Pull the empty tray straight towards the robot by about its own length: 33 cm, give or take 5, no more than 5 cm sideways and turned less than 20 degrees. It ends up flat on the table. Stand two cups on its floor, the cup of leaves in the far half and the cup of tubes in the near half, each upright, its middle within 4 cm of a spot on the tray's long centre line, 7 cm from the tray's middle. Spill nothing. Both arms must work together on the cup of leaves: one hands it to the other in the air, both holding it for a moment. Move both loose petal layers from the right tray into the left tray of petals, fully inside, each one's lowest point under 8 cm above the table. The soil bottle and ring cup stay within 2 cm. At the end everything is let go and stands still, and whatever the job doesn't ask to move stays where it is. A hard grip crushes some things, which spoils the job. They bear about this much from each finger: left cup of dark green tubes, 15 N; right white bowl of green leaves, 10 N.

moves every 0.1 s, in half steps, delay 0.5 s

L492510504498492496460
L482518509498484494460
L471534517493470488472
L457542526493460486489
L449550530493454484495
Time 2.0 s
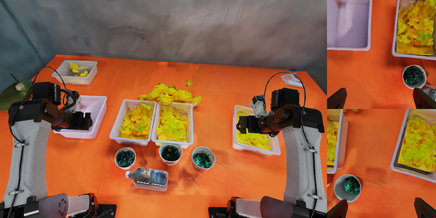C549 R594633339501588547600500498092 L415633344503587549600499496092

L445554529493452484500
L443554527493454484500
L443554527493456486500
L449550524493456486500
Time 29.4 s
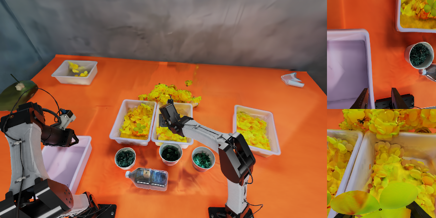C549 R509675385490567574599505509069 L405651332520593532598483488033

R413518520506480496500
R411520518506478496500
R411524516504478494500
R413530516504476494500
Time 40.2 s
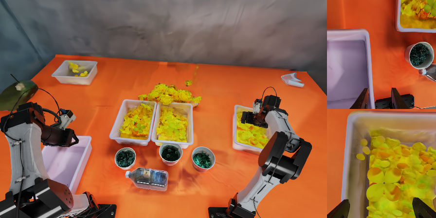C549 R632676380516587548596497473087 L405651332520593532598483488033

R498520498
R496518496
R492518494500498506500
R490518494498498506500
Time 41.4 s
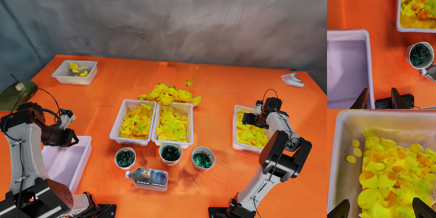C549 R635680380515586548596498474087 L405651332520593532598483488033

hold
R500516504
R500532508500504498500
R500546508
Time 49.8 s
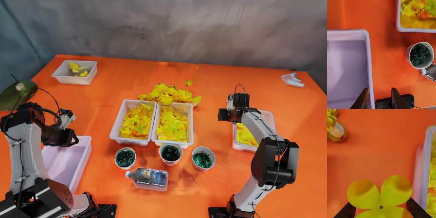C549 R593672387506580559600500490070 L405651332520593532598483488033

R424506492506496504500
R424506492504496504500
R423508490502496502500
R424510494504496502500
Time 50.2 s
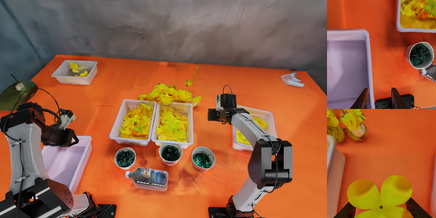C549 R578672388502579561600500496070 L405651332520593532598483488033

R424512496504496502500
R426520495502498502500
R428528495498498502500
R426534499498498500500
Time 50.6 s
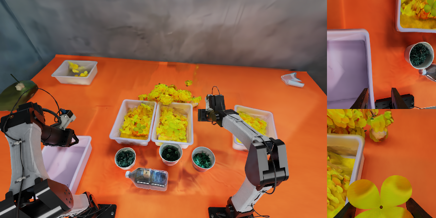C549 R563672388498576565600501502070 L405651332520593532598483488033

R424536506498496500500
R422526510500496500500
R420516512504496502500
R419512514504498502500
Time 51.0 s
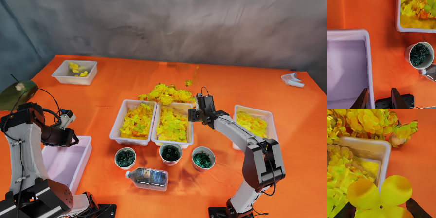C549 R549670388492572569600502509070 L405651332520593532598483488033

R418516512504498502500
R421518514504498502500
R422520512502496500500
R421518514502496500500
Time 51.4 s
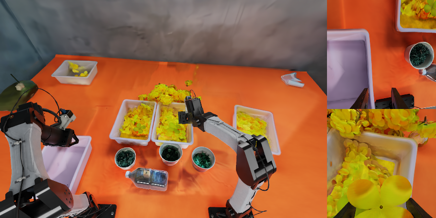C549 R535673388488571569599501516070 L405651332520593532598483488033

R418518512504496502500
R418520512504496502500
R418522510502496500500
R418522512502496500500
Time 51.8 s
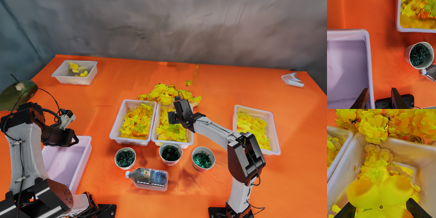C549 R520673389484568571598501521070 L405651332520593532598483488033

R418522512502496500500
R420526510502496500500
R420528510502496498500
R420530508502496498500
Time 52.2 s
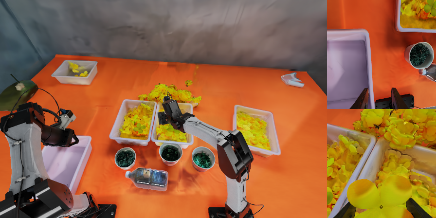C549 R506674390479565573596501527070 L405651332520593532598483488033

R420530508502496498500
R420532508502494498500
R422538510502494498500
R422544512502492496500
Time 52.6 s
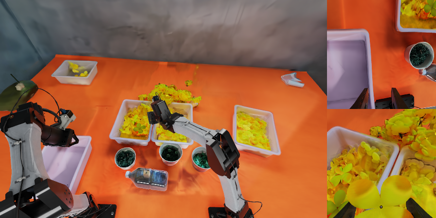C549 R491674391474562574594500533070 L405651332520593532598483488033

R429560515500494494500
R437572519500494494500
R463566514500498494500
R479570515498500494500
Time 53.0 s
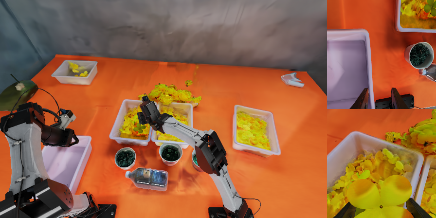C549 R476674393469559575593500538070 L405651332520593532598483488033

R485564517
R483560519
R489560515
R493560512498500494500
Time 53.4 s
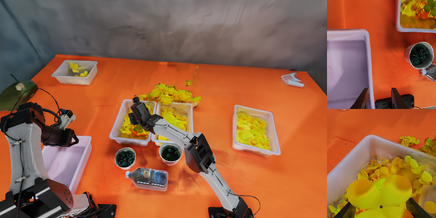C549 R464679395466557575591500542070 L405651332520593532598483488033

R496556510498500494500
R498550510498502494500
R500548510
R500548510
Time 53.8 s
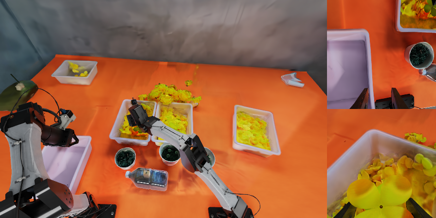C549 R461685397465557575591500542070 L405651332520593532598483488033

R502550508496502496500
R502552510496502496500
R504546508496502496500
R504540506
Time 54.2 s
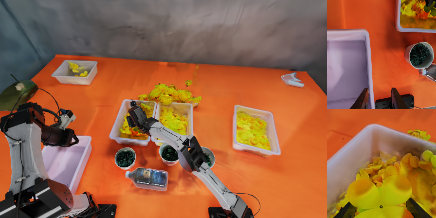C549 R459689398466557575591499542070 L405651332520593532598483488033

R506534506
R506532506
R506534506
R506534506
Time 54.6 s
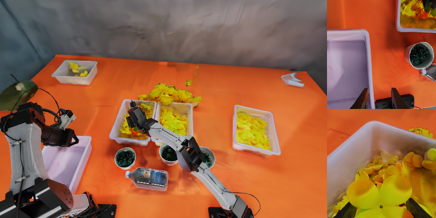C549 R459691399466557575591499542070 L405651332520593532598483488033

R508532504
R506524502
R504510502
R504504502
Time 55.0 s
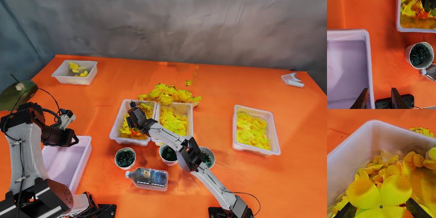C549 R459692399466557575591499542070 L405651332520593532598483488033

hold
hold
hold
R500498500500500500518
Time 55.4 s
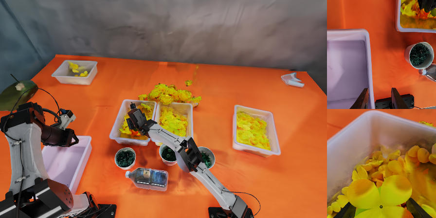C549 R459696399467558574591498542070 L405651332520593532598483488033

R500500500500500500518
R500498500500500500511
hold
hold
hold
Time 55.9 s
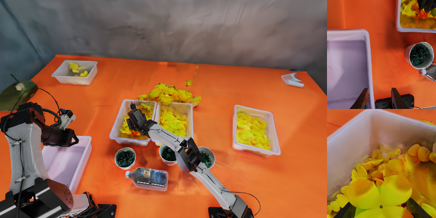C549 R459696399467559574591498542073 L405651332520593532598483488033

R504474492
R507448484
R513420473
R518392467
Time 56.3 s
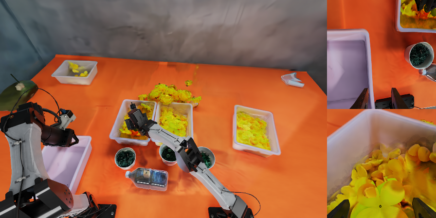C549 R459696399467559574591498542087 L405651332520593532598483488033

R524372461506500504500
R526364457508500508500
R538380450502502508460
R548402446496502508460
R559428443490504506465
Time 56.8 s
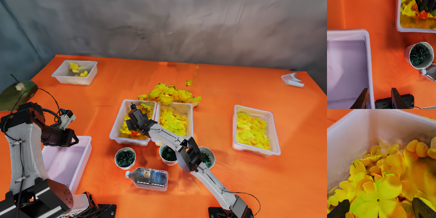C549 R461696397469562572590496542087 L405651332520593532598483488033

R567446443486504507484
R572456447484502509492
R574460447484502509500
R580460452484504509500
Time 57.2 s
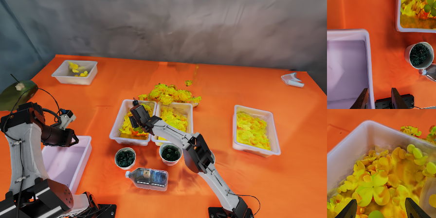C549 R467682392469562572591496542058 L405651332520593532598483488033

R584460454484504509500
R582462454484504511500
R580464452482504511500
R580468450482504509500
